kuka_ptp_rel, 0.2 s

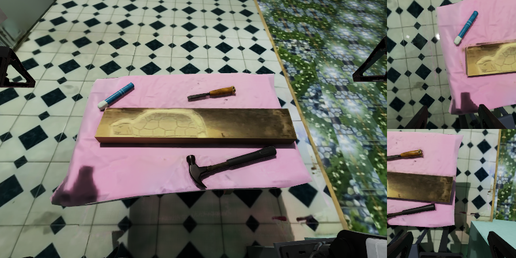R joints -12 77 98 -85 -6 -13, 275 -340 298, 44 2 -90, 3 -100 0, 95. L joints 8 86 93 -74 7 14, 333 326 248, 40 -7 -92, -14 -99 1, 61. Camera 56 13 489, 54 -7 -84, -7 -100 4

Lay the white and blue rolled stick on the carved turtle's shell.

L: PTP_REL {A1 -0.86, A2 3.17, A3 0.45, A4 1.76, A5 0.54, A6 1.67}
L: GRIP(60.2)
